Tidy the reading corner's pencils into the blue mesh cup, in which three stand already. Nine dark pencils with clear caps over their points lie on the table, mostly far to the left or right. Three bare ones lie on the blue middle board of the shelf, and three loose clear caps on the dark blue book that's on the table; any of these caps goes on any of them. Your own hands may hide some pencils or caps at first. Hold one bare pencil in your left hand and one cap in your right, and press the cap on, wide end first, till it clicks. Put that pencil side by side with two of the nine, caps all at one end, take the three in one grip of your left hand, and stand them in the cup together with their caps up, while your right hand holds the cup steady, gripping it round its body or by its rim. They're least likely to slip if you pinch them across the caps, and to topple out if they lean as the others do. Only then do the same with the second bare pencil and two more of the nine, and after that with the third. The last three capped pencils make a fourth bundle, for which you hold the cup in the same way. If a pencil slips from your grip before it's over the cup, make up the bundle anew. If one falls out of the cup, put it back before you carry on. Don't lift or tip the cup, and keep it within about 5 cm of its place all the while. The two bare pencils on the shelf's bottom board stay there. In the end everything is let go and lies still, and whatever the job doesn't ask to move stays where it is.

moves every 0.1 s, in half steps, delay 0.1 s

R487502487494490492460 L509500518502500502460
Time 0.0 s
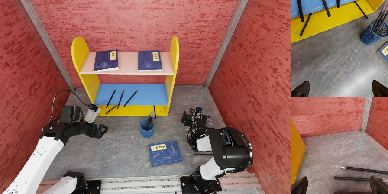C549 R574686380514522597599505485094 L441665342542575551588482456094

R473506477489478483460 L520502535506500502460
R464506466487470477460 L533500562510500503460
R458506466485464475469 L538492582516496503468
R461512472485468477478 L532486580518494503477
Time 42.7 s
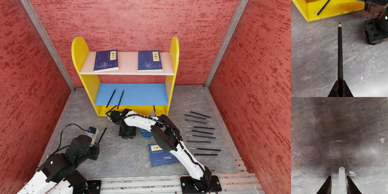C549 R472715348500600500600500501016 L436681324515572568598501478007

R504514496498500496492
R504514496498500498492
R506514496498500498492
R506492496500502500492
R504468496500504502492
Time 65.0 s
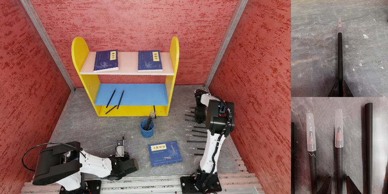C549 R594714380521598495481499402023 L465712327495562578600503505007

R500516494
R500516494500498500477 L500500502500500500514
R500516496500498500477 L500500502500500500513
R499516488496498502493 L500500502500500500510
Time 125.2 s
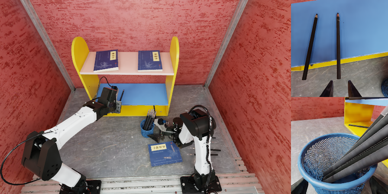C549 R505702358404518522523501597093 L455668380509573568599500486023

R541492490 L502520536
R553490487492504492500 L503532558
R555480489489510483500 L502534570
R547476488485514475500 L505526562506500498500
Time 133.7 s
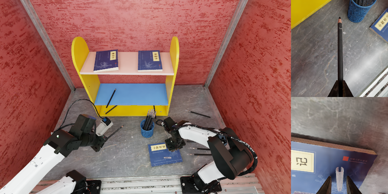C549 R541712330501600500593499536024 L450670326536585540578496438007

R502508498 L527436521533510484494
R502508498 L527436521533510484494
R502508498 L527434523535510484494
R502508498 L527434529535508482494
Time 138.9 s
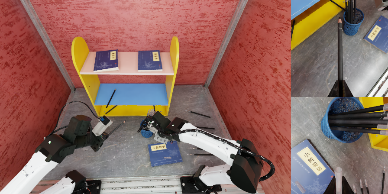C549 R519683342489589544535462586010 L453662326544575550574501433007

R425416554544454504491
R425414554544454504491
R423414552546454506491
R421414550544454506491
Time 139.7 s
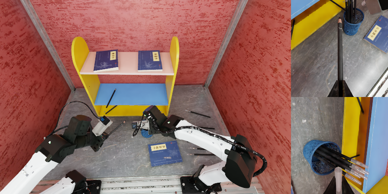C549 R501672354468575557490437577010 L453662326544575549574501433007

R408420543543450512491
R412420538543452514491
R430420530535464516491
R435422519535468518491
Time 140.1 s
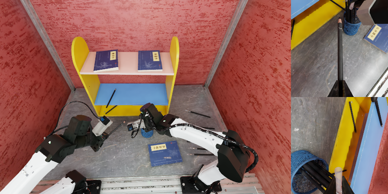C549 R492671358457570557473429565010 L453662326544575549574501433007

R441424511533470518491
R444428507531470518491
R450438499527474515491
R458448496523478513491
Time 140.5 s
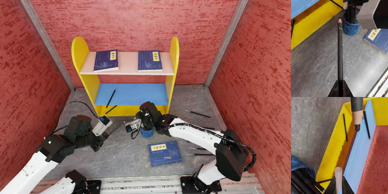C549 R486668359446563556464422551010 L453662326544575549574501433007

R462454494521480513491
R465458488519480513491
R465458488519482513491
R467456488517484513491
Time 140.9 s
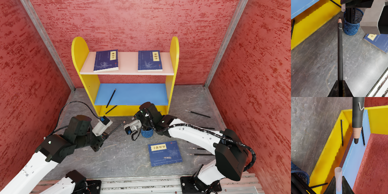C549 R483667358441560555459420543010 L453662326544575549574501433007

R470454492515488515491
R476454497513492515491
R480456499511496515491
R482456499509498514491
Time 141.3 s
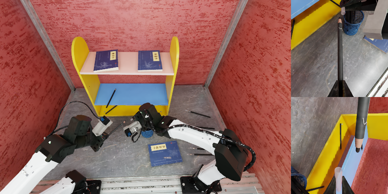C549 R481667357439558553457419539010 L453662326544575549574500433007

R482456499509498514491
R482456499509498514491
R486460501507498512491
R490466501505500510491
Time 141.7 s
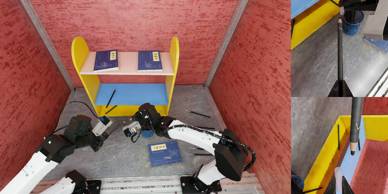C549 R480666357437556554458417537010 L453662326544575549574500433007

R494470502504500508491
R496474500504500506491
R498478500502500506491
R498484502
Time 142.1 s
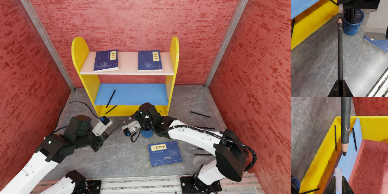C549 R479664357435554554460416535010 L453662326544575549574500433007

R498490502
R498494502
hold
hold
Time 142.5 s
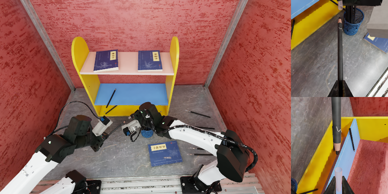C549 R479662357434552555461414535010 L453662326544575549574500433007

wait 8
R496506498
R492508496
R488508491
R487510489
R488510491
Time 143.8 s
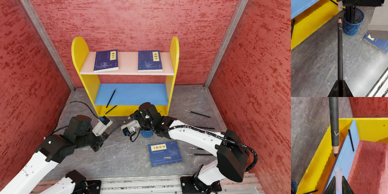C549 R478661356434552554462414535010 L453662326544575549574500433007

R488512493
R485510489
R481508485 L502496502
R479506483 L502496504
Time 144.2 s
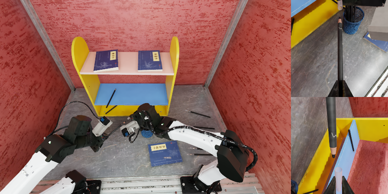C549 R478661355434551555462414535010 L453662326544576549574500433007

R483508487 L504494506
R492514498 L502494504
R500516504 L502496502
R500518504 L502496502
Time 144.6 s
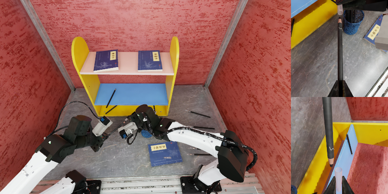C549 R475660352433550554463414534010 L453662326544575549574500433007

R500518506
R500518504 L500496502
R500518504 L500496502
R502518502
R504516500498502494491
R504516498 L502496502
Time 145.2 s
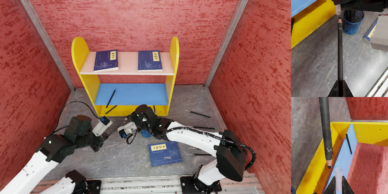C549 R474660353433550555463413534010 L453662326544576549574500433007

R504512496
R504510496 L502496502
R504510496 L500496502
R504510498 L500496502
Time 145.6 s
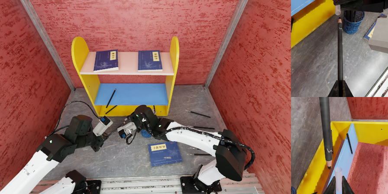C549 R474661353433550555463414534010 L453663326544576548574500433007

R504508498 L500496502
R504508496
R504508498 L502496502
R502506498 L502496502
R502506498 L502494502
R502506498 L502494502
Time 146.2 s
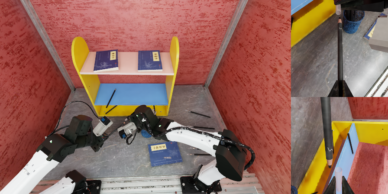C549 R475661353434551555462414535010 L453663326543576548574500433007

R502504498 L502494502
R502504498 L502494502
R502504498 L502494502
R502504500 L502494502
R502504500 L502494502
L502494502
L502494502
L502494502
L502494502
L502494502
R508504506 L502494502
R513502513 L502496502
R515504515 L502496502
R513502511 L502496502
R512502509 L502496502
R510502507 L502496502
R512502507 L502496502
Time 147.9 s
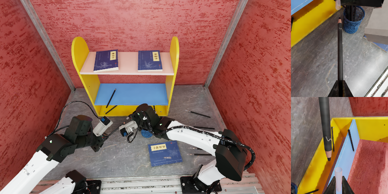C549 R476662355435551556463414536010 L453663326543576548574500433007

R506492508502492504491 L498506498
R498482508506492508491 L493522490488500505494
R493474510507494512491 L491530484484500507494
R488470505509494512491 L491530484484500507494
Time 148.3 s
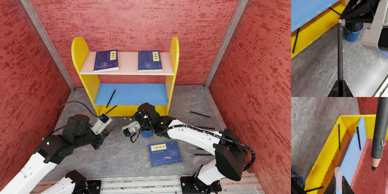C549 R480666356438558554458418539010 L455658328547570554574502433007

R488468505509496512491 L493528484486502507494
R488466507509496512491 L493520486490500505494
R488466507509496514491 L495512490494500504494
R488468507509496512491 L496508494
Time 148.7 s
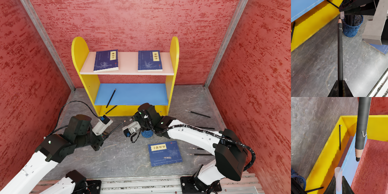C549 R480666356438558553457418539010 L454661327545574550574500433007

R488468507509498512491 L498504498
R490468507509498512491
R492474506507500510491
R496482504506500506491
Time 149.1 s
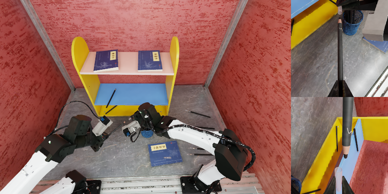C549 R479664357435554553459416536010 L454662326545575549574500433007

R500488502
R502492500
hold
hold
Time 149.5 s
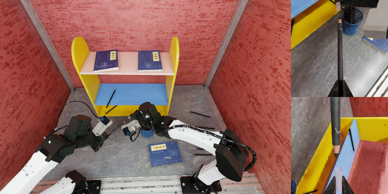C549 R478662357434552554461414534010 L454662326545575549574500433007

R502504500
R502504500
R502504500
R502504500
R502504500
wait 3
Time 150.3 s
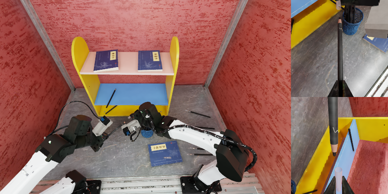C549 R478662357434551554462414534010 L454662326545575549574500433007

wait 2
R502506500
R502508498
R502508498
R502502500
hold
R500496502
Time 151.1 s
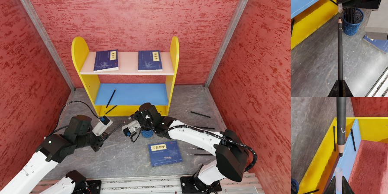C549 R479663356434552554461415535010 L454662326544575549574500433007

R500496502
R500496502
R500496502
R498496502
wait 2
R498496500
R498496500
R498496500
R494494498
R490494493
R488496491
R488498491
R485498487
R483500487
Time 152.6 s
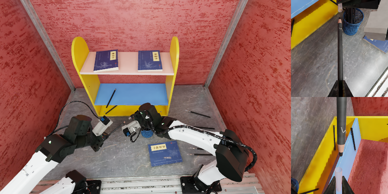C549 R479663357435552555461415535010 L454662326544575549574500433007

R483500485
R481496485
R481496485
R481496485
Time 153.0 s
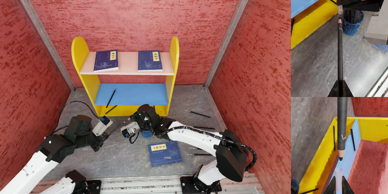C549 R478663355436552556460415534010 L454662326544575549574500433007

R483496487496498504491
R483498489496496504491
R485498489496496504491
R485498489496496504491
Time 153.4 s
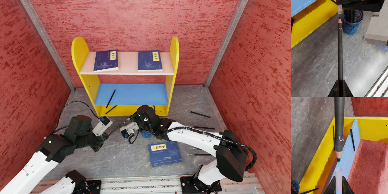C549 R478663355436552557461415534010 L454662326544575549574500433007

R486498491
R490498495
R492500498
R494502498
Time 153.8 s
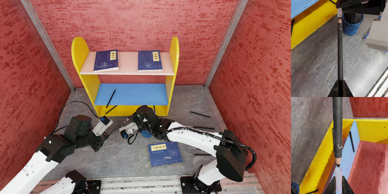C549 R476662354435551556462414534010 L454662327545575549574500433007

R496502498
R498502498
hold
hold
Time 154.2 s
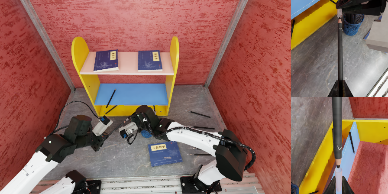C549 R476662354434552555462414535010 L454662327544575549574500433007

R489502487
R479502479
R479500479
R483498483
R485496485 L502496500
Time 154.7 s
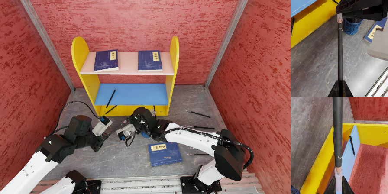C549 R473663351434552554461415535010 L453662326544575549575500434007

R483496483 L504496502
R483494483 L504496502
R485494483 L504494502
R487494485 L504494502
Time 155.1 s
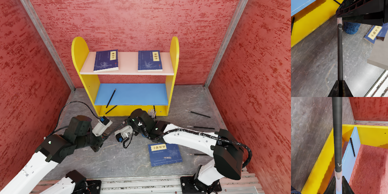C549 R471663349435552555461415535010 L453662326543576549575500434007

R485494483 L504496502
R485494483 L504496502
R487494487 L506496502
R489494487 L506496502
